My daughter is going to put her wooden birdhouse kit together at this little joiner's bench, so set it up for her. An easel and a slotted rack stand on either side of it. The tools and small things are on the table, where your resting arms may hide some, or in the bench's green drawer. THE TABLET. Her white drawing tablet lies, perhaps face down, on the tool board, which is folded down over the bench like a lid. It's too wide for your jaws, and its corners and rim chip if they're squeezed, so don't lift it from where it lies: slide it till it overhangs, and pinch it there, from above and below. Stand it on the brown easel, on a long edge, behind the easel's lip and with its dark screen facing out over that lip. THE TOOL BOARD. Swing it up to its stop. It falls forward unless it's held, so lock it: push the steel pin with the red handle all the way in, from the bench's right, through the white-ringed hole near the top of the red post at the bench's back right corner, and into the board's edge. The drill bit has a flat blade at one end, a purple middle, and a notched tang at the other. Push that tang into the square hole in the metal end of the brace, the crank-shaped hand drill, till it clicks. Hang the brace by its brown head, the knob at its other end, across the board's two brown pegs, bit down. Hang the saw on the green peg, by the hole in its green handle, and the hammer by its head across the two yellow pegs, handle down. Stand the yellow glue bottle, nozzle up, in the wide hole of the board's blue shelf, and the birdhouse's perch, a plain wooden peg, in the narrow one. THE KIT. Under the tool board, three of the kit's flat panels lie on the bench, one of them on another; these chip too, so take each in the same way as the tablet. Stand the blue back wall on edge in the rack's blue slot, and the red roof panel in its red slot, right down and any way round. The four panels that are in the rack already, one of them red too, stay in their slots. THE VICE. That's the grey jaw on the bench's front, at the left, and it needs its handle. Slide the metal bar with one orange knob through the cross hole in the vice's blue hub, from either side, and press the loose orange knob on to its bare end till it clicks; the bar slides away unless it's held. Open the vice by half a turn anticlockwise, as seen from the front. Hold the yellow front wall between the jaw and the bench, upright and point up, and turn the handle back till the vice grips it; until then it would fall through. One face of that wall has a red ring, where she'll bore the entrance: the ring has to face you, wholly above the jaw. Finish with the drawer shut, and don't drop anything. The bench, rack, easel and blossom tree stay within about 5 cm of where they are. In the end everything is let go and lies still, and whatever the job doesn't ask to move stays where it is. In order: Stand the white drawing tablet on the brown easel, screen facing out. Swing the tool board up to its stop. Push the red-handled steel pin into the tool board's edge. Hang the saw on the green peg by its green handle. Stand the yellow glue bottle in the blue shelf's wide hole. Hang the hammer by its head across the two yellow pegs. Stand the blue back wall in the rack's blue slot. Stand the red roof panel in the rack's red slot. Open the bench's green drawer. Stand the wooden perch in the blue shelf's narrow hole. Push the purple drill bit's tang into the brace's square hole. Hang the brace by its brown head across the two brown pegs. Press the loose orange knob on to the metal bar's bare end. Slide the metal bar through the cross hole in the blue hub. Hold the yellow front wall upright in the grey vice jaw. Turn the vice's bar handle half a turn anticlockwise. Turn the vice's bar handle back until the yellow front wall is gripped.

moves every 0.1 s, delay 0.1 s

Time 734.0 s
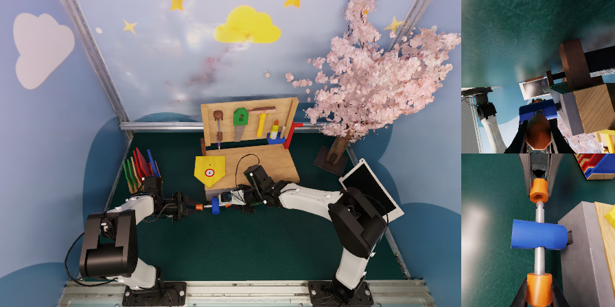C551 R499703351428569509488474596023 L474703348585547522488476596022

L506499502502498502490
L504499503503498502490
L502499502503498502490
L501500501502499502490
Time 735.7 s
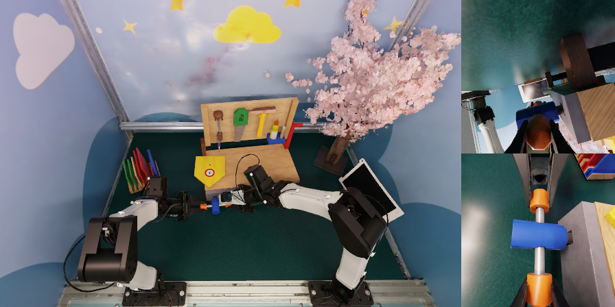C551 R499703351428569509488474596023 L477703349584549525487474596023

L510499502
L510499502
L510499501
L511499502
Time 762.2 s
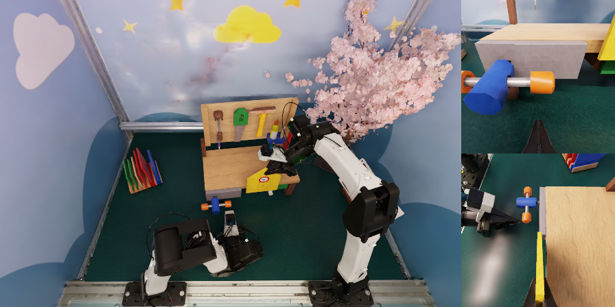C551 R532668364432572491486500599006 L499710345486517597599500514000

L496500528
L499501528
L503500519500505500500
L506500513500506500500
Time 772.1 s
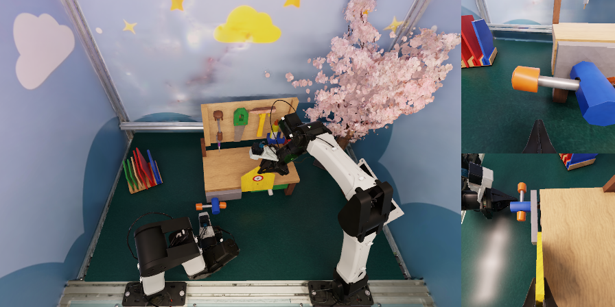C551 R526668366435575494491500600006 L476711342476517595597500524000

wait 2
R502500501
R504500503500499502495
R506500504500499503495
R506500504500498504495
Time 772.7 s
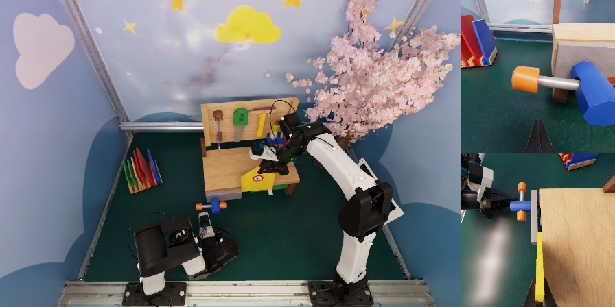C551 R526668366434575493490500599006 L476711342476517595597500524000

R508501505500498504495
R507503504500498503495
R505504503
R503505502
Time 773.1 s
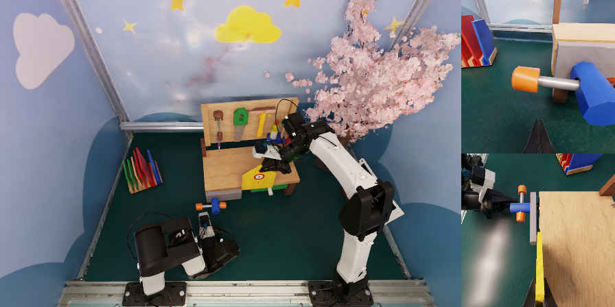C551 R527667367431572493488498599006 L476711342476517595597500524000

R502505501
R500505501
R498505501
R495505500
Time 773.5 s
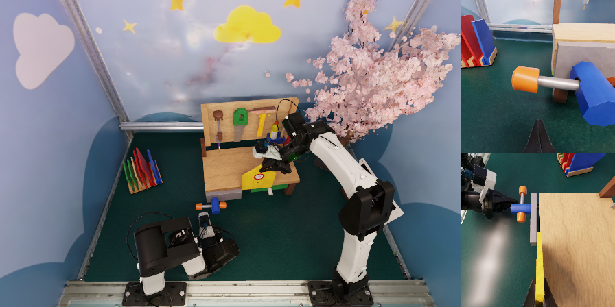C551 R527667367431572493488498599006 L476711342476517596597500524000

R493504500
R492503500
R490504500
R489504501
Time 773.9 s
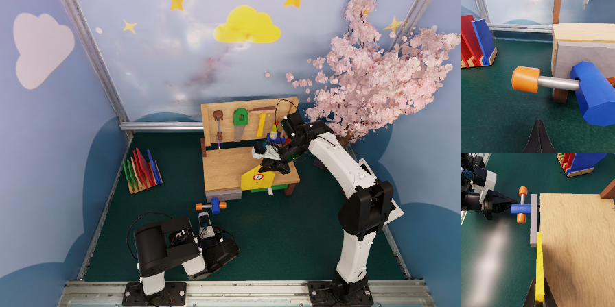C551 R526667366431572492487498599006 L476711342476517596597500524000

R491504502
R491504502
R491504502
R492503501
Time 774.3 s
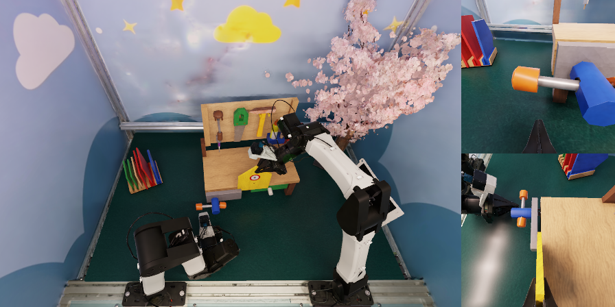C551 R523668366430571492487498599006 L476711342476517596597500524000

R491503501
R491503501
R492503501
R491504501
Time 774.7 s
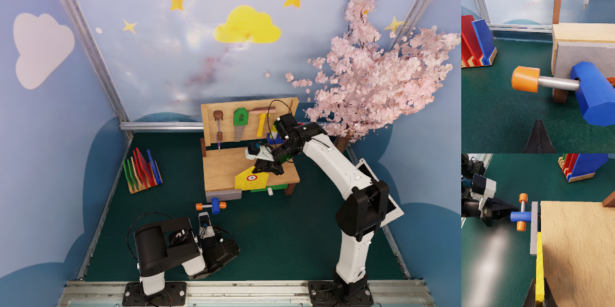C551 R520668365430571492486498599006 L476711342476517596597500524000

R491504501
R492504501
R492504501499501498495
R492504501
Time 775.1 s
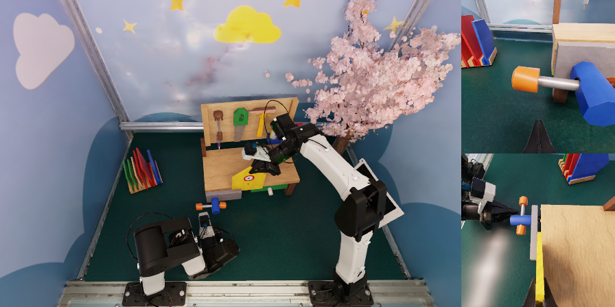C551 R518668365430571492486498599006 L476711342476517595597500524000

R492504500
R492504500
R492504500
R492504500499501498495
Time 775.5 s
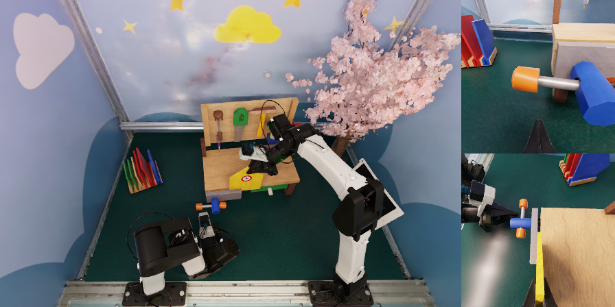C551 R515668365430571491486498599006 L476711342476517595597500524000

R492504500
R491505499
R492504499
R491504499
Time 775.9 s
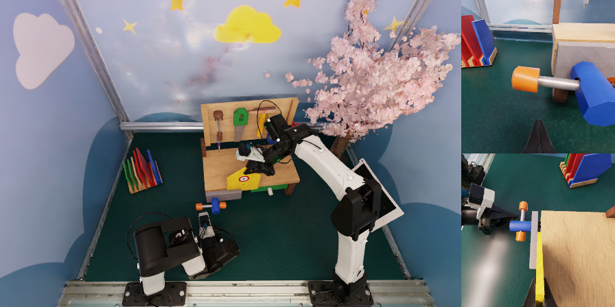C551 R513668364430571491485498599006 L476711342476517595597500524000

R491505499
R491505499499501497495
R491505499499501497495
R491505499499502497495
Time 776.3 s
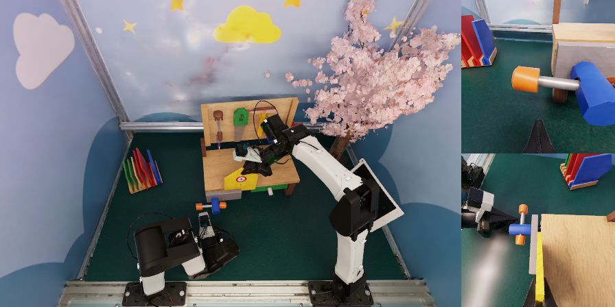C551 R510668364430571491484498599006 L476711342476517595597500524000

R493506499499502497495
R492506499499502498495
R491506499499502498495
R491506499499502498495
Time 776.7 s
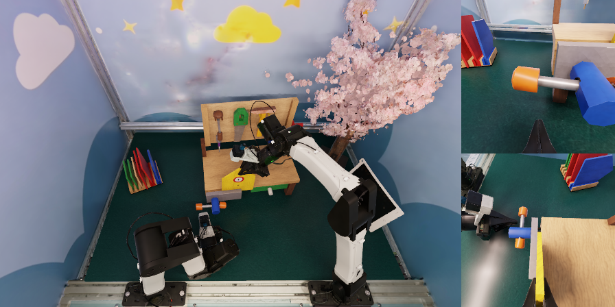C551 R508668364430571491485497599006 L476711342476517595597500524000

R490507499498502498495
R490507499498502498495
R491506499498502498495
R494505499499502498495
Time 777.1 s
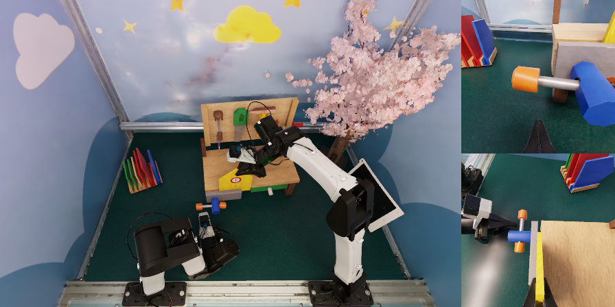C551 R506669363430571491485498599006 L476711342476517595597500524000

R496504499
R497504499
R498504500
R498504500
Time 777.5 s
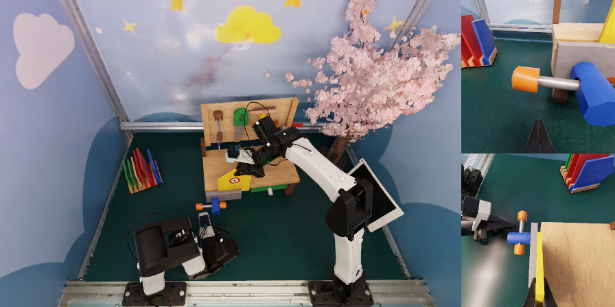C551 R505669363430571491486498599006 L476711342476517595597500524000

R499504500
R500503500
R500503500
R501503500
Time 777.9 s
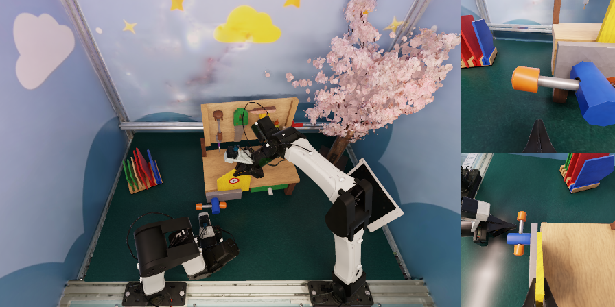C551 R504669363430571492486498599006 L476711342476517595597500524000

R501503500
R501503500
R501503500
R501502500
R501502500
R501502500
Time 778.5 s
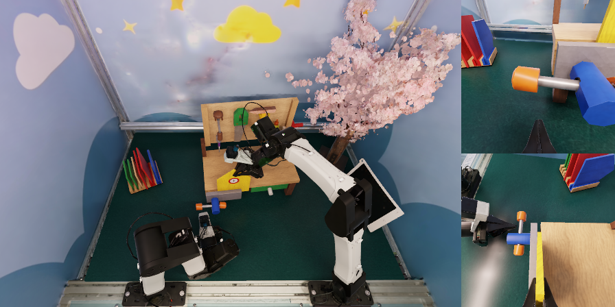C551 R504670363431572492487498599006 L476711342476517595597500524000

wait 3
L493500506
L485499512
L486499521
L492498527501500500500
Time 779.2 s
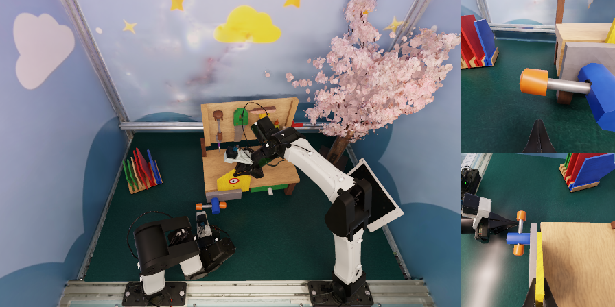C551 R504670363431572492487498599006 L471712344474518595597502526000

L503495525502502498500
L506493521503503498500
L508491514503503497500
L506491509502503498500
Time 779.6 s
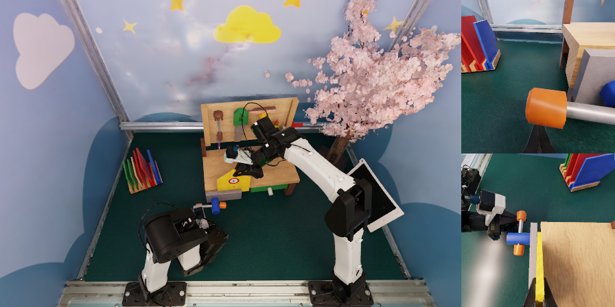C551 R504670363431572492487498599006 L470711350474517595597501526000

L504486506
L501480504
L498476503
L495479502
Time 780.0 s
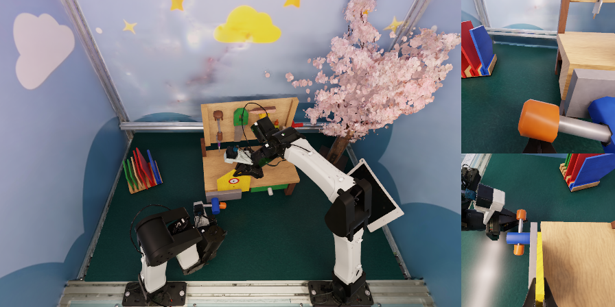C551 R504670363431572492486498599006 L471706351477516596597498524000

L496479502
L498479502
L502479503
L507479504
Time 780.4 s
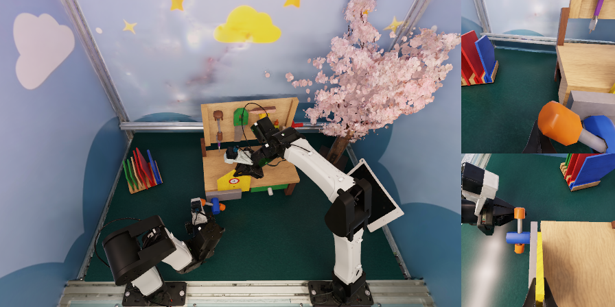C551 R504670363431572492486498599006 L470699350477517596597499523000

L512479505
L515479505
L517480504
L519481504
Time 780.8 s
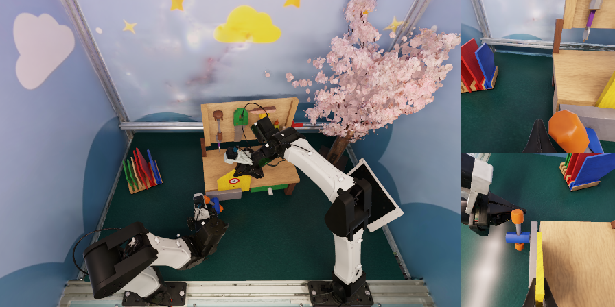C551 R504670363431572492486498599006 L474693352477517596597500523000

R499498499 L519484504
L520485504
L521488504
L522491504
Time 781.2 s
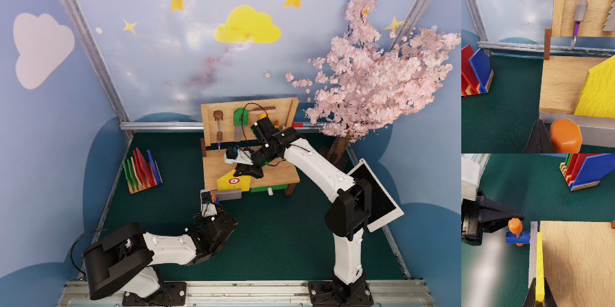C551 R504670364431572492486498599006 L480688353477517596597500523000

L516497503
L514499503
L514499503
L516499504
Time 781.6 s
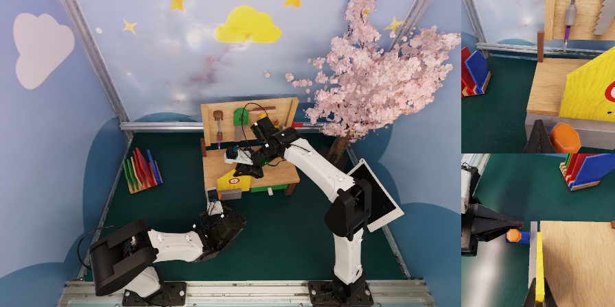C551 R504670364431572492486498599006 L485687353476517596597501524000

L514499503
L512499503
L512500503
L513500504
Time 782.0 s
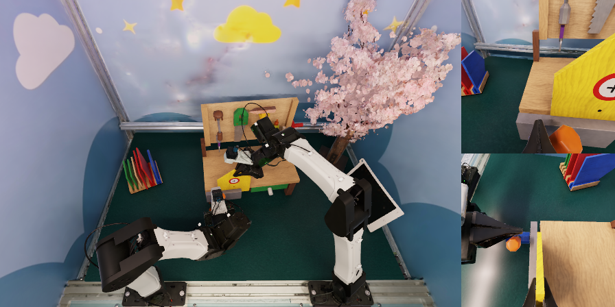C551 R504670364431572492486498599006 L487687353476517596597502524000

L514500504
L512499503
L509498503
L507498502
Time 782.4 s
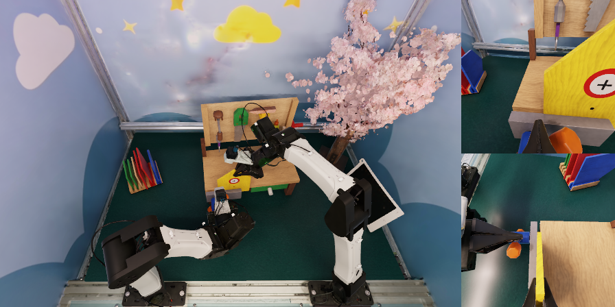C551 R504670364431572492486498599006 L490688354476517596597502524000

L506498503
L506498503
L506498503
L505497502
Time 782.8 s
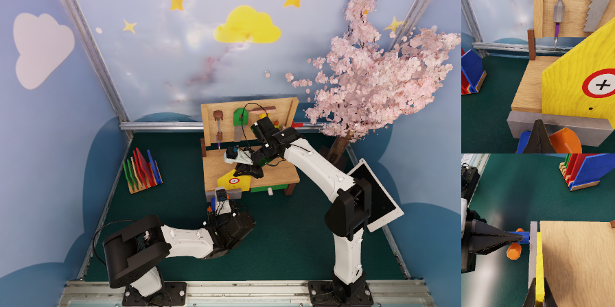C551 R504670364431572492486498599006 L490688354476517595597502524000

L503497501
L502498501
hold
hold
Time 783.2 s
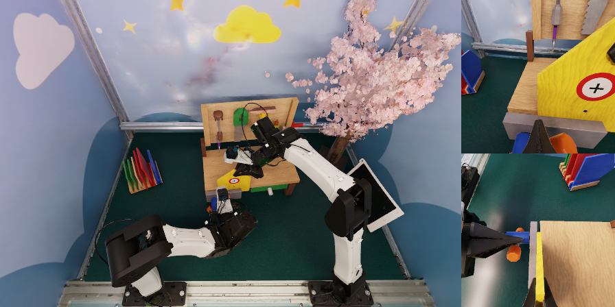C551 R504670364431572492487498599006 L491687354476517596597500524000

hold
hold
R500499499500500500514 L495498494500502500514
R500499499500500500514 L491496489500504500505
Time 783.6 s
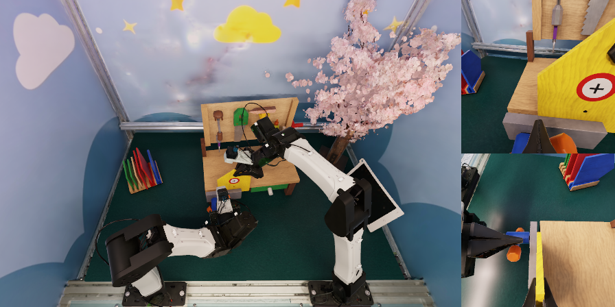C551 R504670364431572492488499599008 L491687354476516596597500525003

R500499499500499500522 L488494479499508500505
R501500502504497499512 L487491472499512500500
R502500504505497499506 L487490468499516501520
R504502506506498498500 L486493466499518503518
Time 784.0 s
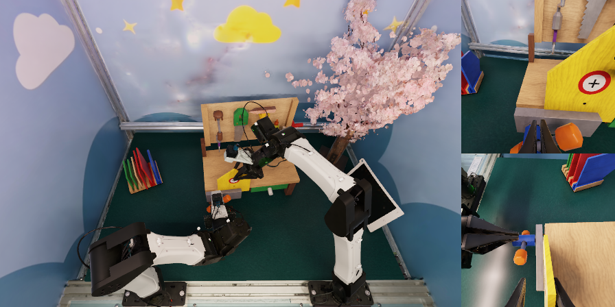C551 R504669362430571489488503599030 L488684347486516598599496515014

R510498507505499498500 L486495467499519504527
R515493508505499498500 L487494467498520505518
R520486509505499498500 L491499479498515506509
R524484509505499498500 L494506489497509508500
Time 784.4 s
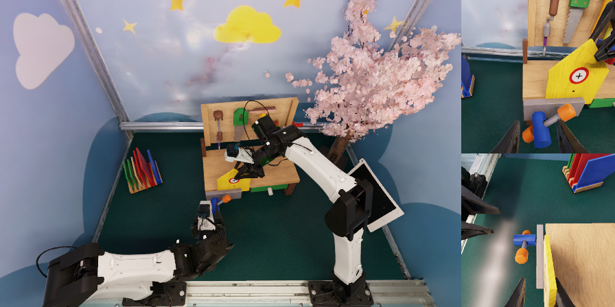C551 R506666362430571489487502599030 L484677336504513599600491497040

R524487508504499498500 L498514496497505510500
R518496505503499497500 L499515498497503509500
R515499503502498497500 L498512498498503507500
R514499503502498497500 L498510498498503506500
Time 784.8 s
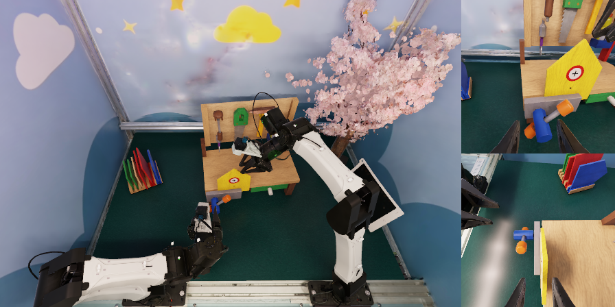C551 R511661363430571490488502599030 L484679336505515599600496495040

R514498505503499498500 L498508498498502505500
R514500507503499498500 L499504499
R513502507503499497500
R512500507503499498500
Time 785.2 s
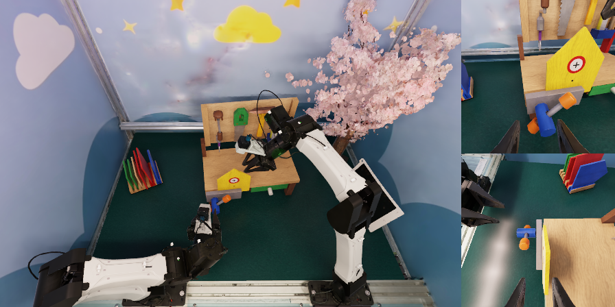C551 R513658363430571490487502599030 L483681335506517598600501493040

R511500507503499498500
R510503507502499498500
R508506507502499497500
R506508507503499497500
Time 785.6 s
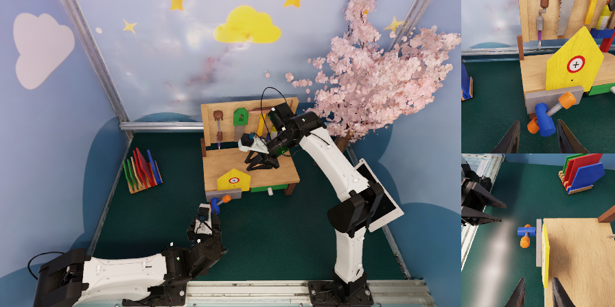C551 R515655363430570490487501599030 L483681335507517598600501493040

R506509507503499497500
R505509507503499497500
R505509507503499497500
R505508507502500497500
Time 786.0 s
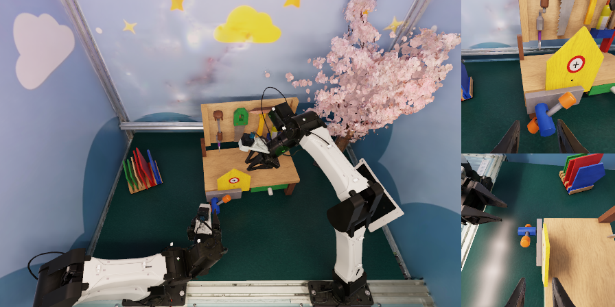C551 R515656363430570490486501599030 L483681335507517598600501493040

R504507506502500498500
R504504504
R502503502
R501502501
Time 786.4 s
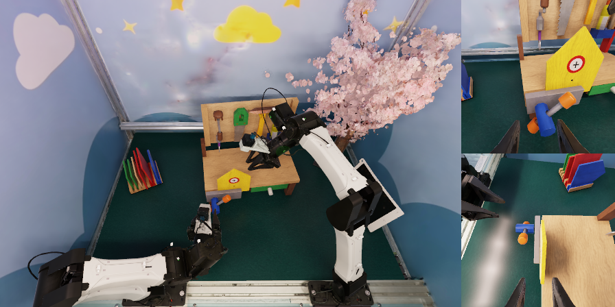C551 R516657364431571490486499599030 L483681335507517598600501493040

hold
hold
hold
hold
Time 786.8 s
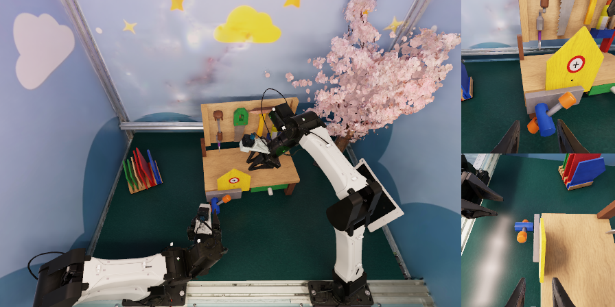C551 R516658364431572491486499599030 L483681335507517598600501493040

hold
hold
hold
hold
